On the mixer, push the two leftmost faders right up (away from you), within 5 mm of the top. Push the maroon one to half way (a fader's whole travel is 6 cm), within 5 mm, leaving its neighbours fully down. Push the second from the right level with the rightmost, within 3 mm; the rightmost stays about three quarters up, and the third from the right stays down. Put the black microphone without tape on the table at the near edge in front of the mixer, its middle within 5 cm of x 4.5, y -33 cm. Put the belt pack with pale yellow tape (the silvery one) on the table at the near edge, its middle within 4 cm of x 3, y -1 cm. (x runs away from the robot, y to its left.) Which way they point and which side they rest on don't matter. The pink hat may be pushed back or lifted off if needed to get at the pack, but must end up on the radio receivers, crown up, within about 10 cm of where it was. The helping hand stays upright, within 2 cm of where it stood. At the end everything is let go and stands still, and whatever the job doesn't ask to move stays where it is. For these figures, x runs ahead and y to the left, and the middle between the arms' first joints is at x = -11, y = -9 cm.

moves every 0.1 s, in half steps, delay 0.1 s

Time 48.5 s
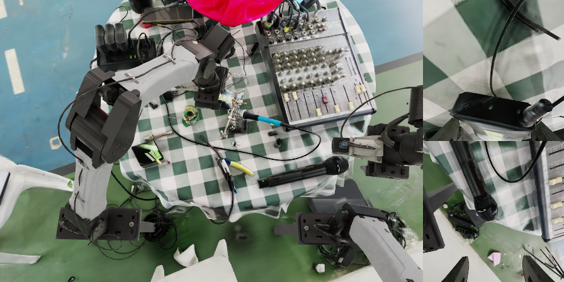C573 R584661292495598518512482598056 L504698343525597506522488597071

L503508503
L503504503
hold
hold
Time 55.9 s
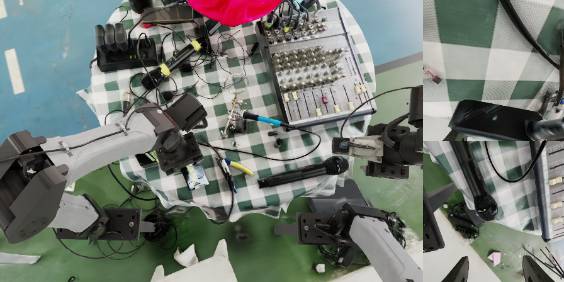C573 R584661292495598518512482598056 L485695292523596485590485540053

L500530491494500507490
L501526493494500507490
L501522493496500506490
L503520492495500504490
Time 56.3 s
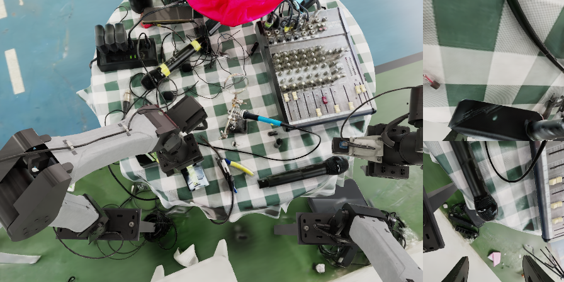C573 R584661292495598518512482598056 L485696292522596484590486541053

L503520492
L501520493495500504490
L500516491
L502508495
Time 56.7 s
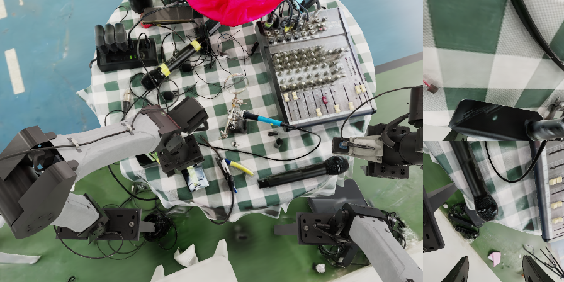C573 R584661292495598518512482598056 L485698291520596483591488541053

L504504498
hold
hold
hold
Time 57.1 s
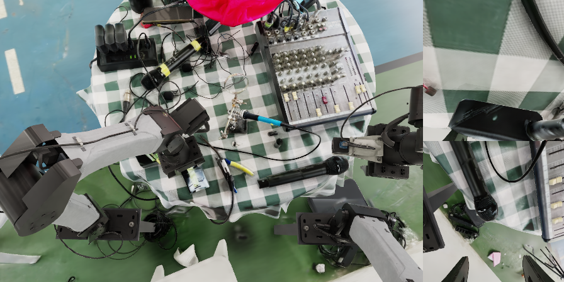C573 R584661292495598518512482598056 L485699291520596482591489541053

hold
L500498500502500499521
L500498500502500499521
L500498500500500500517
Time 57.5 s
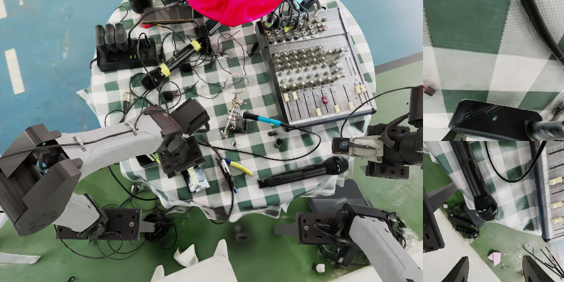C573 R584661292495598518512482598056 L485699291521596482591488541071

hold
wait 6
L497476503
L495452504
L499426513
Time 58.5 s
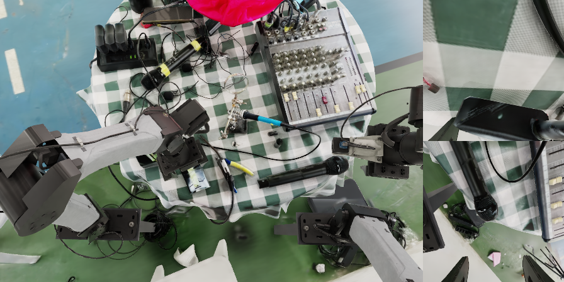C573 R584661292495598518512482598056 L483698289517596479591493541072

L510408526511502491500
L492390532511506491500
L474380536509512491500
L466372542510516489500
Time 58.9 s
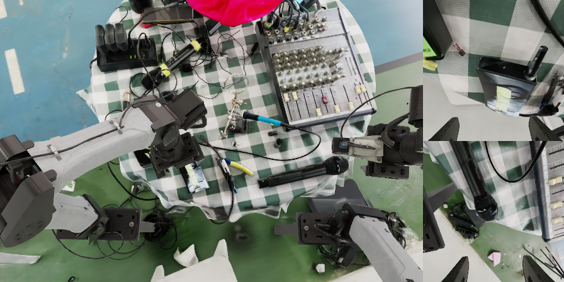C573 R584661292495598518512482598056 L480683289515596477591495541072

L464370542512522488500
L463370539512524488500
L461372540514526487500
L477414532514520487500
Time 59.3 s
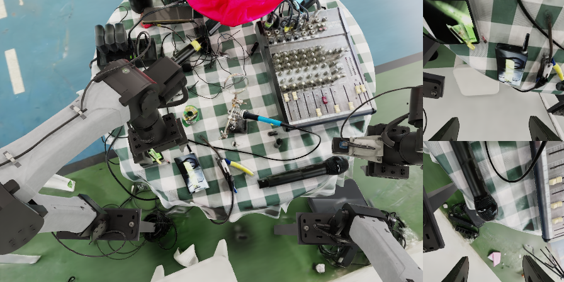C573 R584661292495598518512482598056 L472662293515596475594494534072

L492454526515516489500
L498482514508510494500
L498486510507506497500
L499486512507504497500
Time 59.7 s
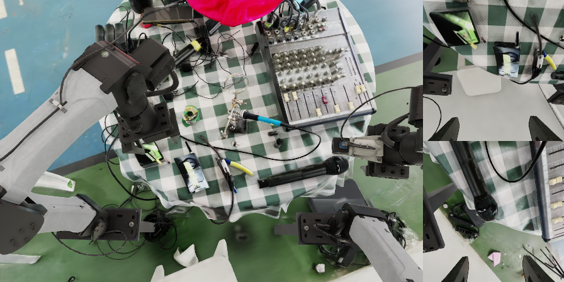C573 R584661292495598518512482598056 L471658295517596477595490529072

L499486512507502497500
L498490510505502498500
L498494505
L499496503
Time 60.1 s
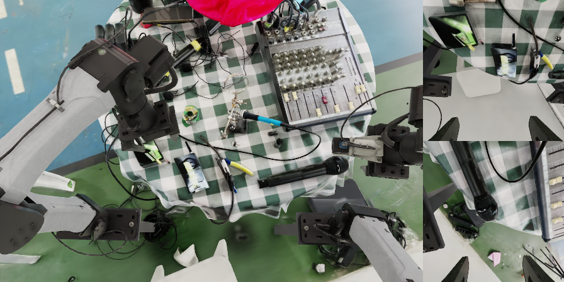C573 R584661292495598518512482598056 L471657296518596479595488527072

hold
hold
hold
hold
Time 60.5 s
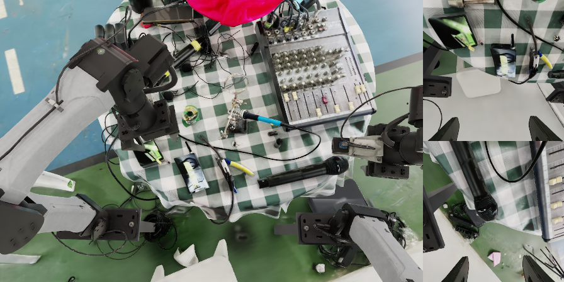C573 R584661292495598518512482598056 L471656296518596479595488527072

hold
hold
hold
hold
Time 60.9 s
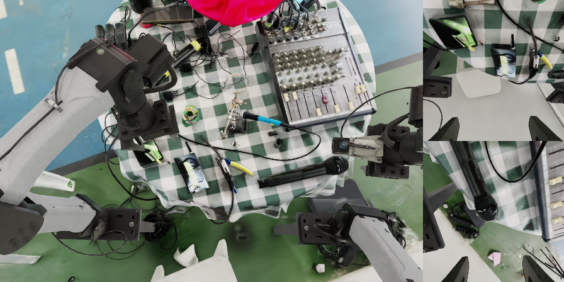C573 R584661292495598518512482598056 L471656296518596480596488527072

hold
hold
hold
hold
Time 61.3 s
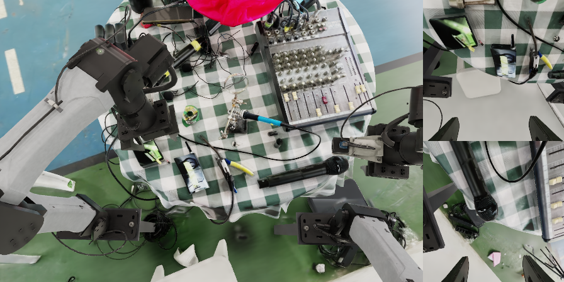C573 R584661292495598518512482598056 L471656296518596480596488527072

hold
hold
hold
hold
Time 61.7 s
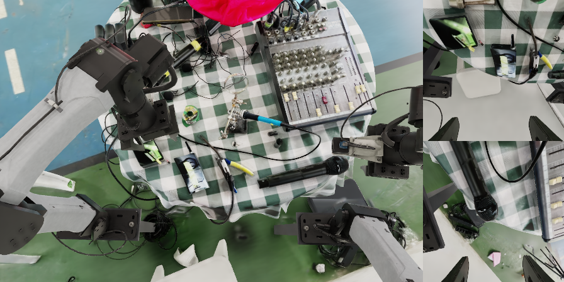C573 R584661292495598518512482598056 L471656296518596480596488527072

done
